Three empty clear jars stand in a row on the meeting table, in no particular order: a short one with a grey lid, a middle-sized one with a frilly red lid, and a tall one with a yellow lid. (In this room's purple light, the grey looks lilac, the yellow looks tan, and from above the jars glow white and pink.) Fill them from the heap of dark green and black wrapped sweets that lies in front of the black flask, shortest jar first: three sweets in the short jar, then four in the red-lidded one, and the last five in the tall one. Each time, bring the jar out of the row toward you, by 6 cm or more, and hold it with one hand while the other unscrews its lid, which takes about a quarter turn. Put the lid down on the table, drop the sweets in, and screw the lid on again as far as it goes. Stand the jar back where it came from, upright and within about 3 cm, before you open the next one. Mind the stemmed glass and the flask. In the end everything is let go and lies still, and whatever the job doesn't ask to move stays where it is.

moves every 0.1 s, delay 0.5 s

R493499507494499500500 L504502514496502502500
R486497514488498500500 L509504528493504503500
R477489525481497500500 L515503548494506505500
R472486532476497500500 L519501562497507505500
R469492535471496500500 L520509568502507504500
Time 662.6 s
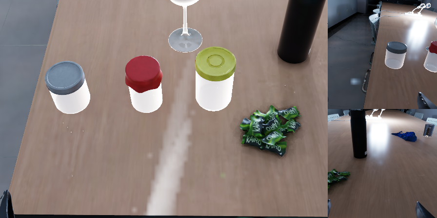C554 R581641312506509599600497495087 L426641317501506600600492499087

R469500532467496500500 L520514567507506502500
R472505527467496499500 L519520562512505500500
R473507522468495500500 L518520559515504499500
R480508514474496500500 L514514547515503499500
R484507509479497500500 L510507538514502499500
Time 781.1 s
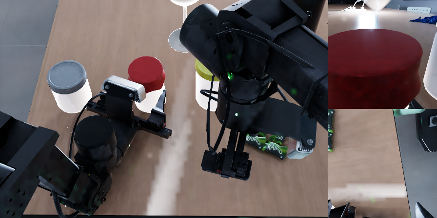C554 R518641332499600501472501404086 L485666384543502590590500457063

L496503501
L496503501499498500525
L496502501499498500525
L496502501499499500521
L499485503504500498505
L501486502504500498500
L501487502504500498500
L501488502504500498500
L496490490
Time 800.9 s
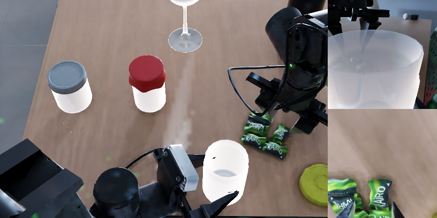C554 R546673361498600504576504436037 L518663334592503539539500408070

R503505496
R503504497
R503502498499501499494
R503502498499501499494
R503502498499501499489
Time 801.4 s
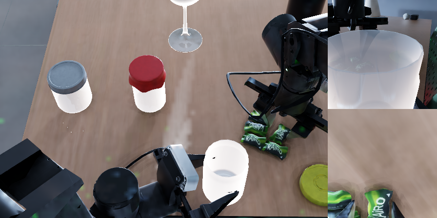C554 R546676361499600502576502435037 L518663334592503539539500408070

R502502498499501499489
R502501499499501499489
R502501499499500499489
R501501499499500499489
R500501500500500499494
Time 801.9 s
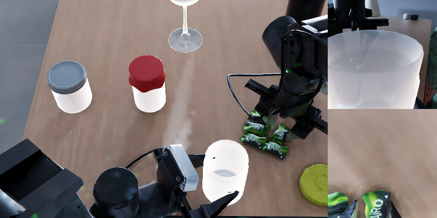C554 R546676360499600502576502435026 L518663334592503539539500408070

R500501500500500500494
R500501500500500500494
R500501500500500500504
hold
hold
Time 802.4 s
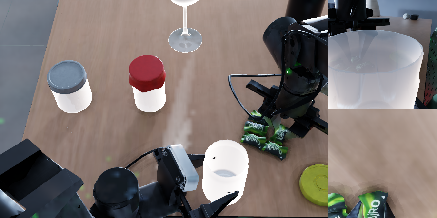C554 R547676360500600501575501434021 L518663334592503539539500408070

R499487499
R499474498
R494452494502499501500
R490437488504498501500
R481434481504497501500
R477442475502497501500
R470460466
R465471462498499500500
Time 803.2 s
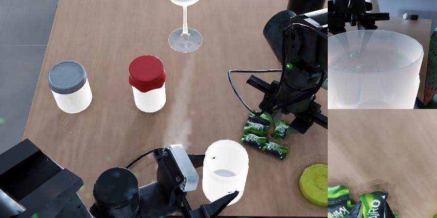C554 R546666359500600502576501435021 L518663334592503539539500408070

R458484459497499500500
R457495458496500499500
R466503466497501499500
R475507474
R486506487
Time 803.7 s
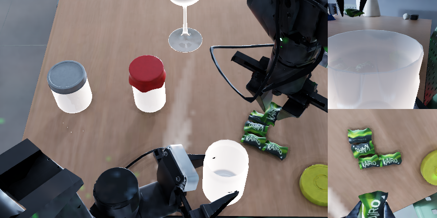C554 R531645347499600504579504438021 L518663334592503539539500408070

R491504494
R495500498
R498497500
R500496501
R500496501
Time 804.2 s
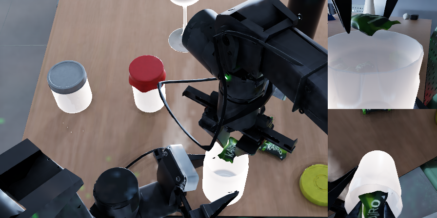C554 R518648335501600500579499439021 L518663334592503539539500408071

R500496500
R500496500
R500497500
hold
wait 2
R501501500499499500490
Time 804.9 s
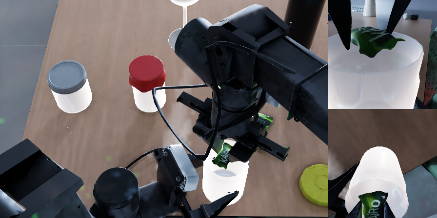C554 R517649334500600501579500438021 L518663334592503539539500408071

R502503500
R502502499499499500516
R501502499500499500516
R499501499500499501512
R499500500
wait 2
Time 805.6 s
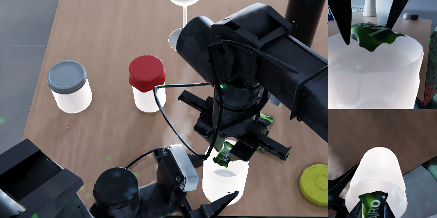C554 R518649334500600501578500438024 L518663334592503539539500408071

hold
R506495504501493500500
R514491510503486499500
R528492521507467498500
R539496530511451497500
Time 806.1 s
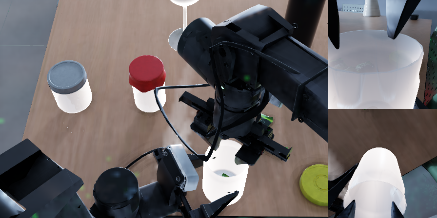C554 R518649334500600501579501438036 L518663334592503539539500408070

R543501534513443497500
R540504535513441496500
R529504528511449497500
R520504522509459498500
R511502514506472500500
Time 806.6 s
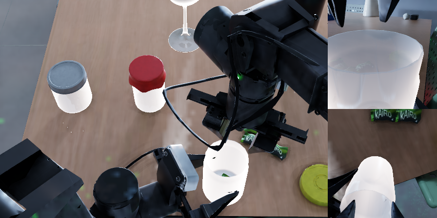C554 R526647340499600507595503468036 L518663334592503539539500408070

R507501510505482500500
R501500505503490501500
R498499502501495501500
R498499501
hold
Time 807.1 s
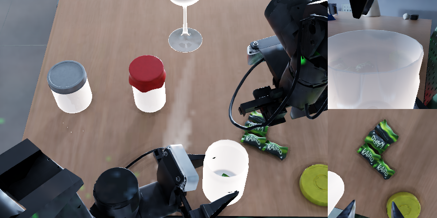C554 R542649351494598518593499536036 L518663334592503539539500408070

hold
hold
hold
hold
hold
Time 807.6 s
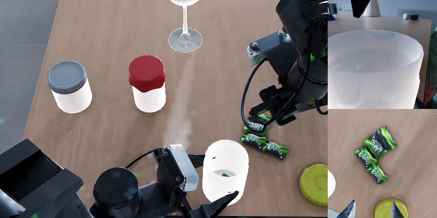C554 R543648353492598520590499544036 L518663334592503539539500408070

hold
R500511500500487496500
R501520499500474493500
R501539499497462489500
R501552500495456487500
R500553501493466490500
R501545501493479493500
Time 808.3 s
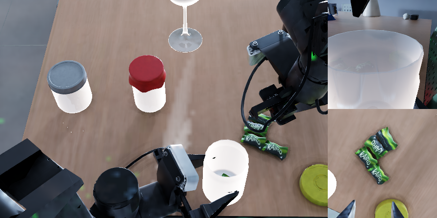C554 R542650352491598519586498552036 L518663334592503539539500408070

R500532502495490496500
R500523502497496497500
R500514501498498498500
R500509501
R500505501
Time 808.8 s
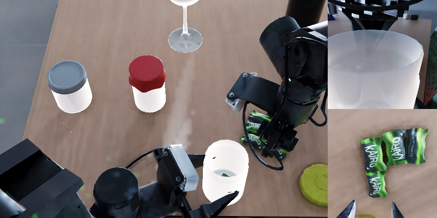C554 R543670352497600505553497585036 L518663334592503539539500408070

R500502501
R500501500
hold
R500501500500500499494
R500502500500500499494
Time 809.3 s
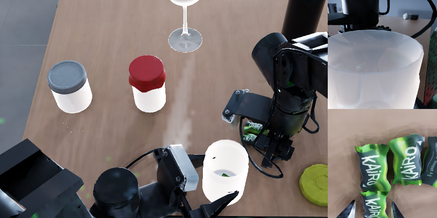C554 R543676352500600502549499587036 L518663334592503539539500408070

R500501500500500499489
R500501499500500500489
R500500500500500500489
R500500500500501500489
R500500500500501500489
R500500500500500500494
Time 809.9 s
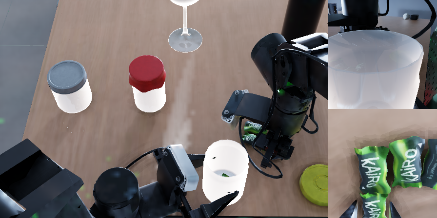C554 R543677352500600502549499587028 L518663334592503539539500408070

R500500500500500500494
R500500500500500500494
R500500500500500500504
hold
hold
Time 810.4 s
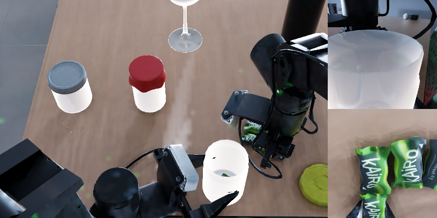C554 R543677352500600502549499587021 L518663334592503539539500408070

R500487500
R500474499
R501451498501502500500
R501434496501504501500
R494434490501505501500
R489445484499505500500
R478463475497505500500
R471474471497506500500
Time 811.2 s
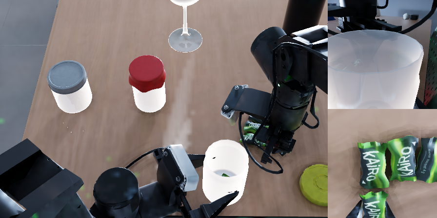C554 R543665353500600503550498586021 L518663334592503539539500408070

R461489465497506500500
R455494463498506500500
R461503469498505500500
R471508477498505500500
R485508488499504500500
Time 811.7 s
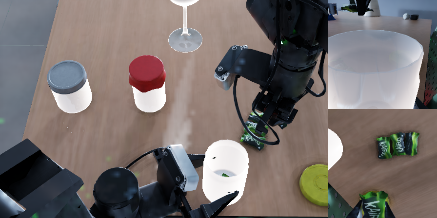C554 R535646347500600503556497583021 L518663334592503539539500408070

R491506494501503501500
R496502497
R498498499
R499496500
R500497500
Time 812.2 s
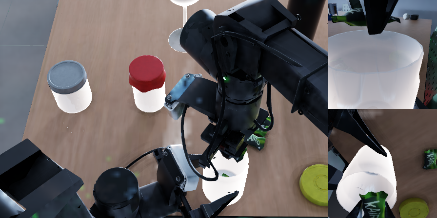C554 R518648335501600500560500580021 L518663334592503539539500408070

R500497500
R500497500
R500497500
hold
hold
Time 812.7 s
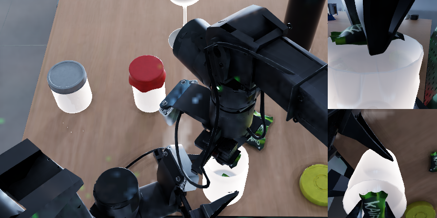C554 R517649334500600501561499579021 L518663334592503539539500408070

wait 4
R501502499499500500490
R502503500
R502503500500500500516
R501502501500500500516
R499501501500500500512
hold
R500502500
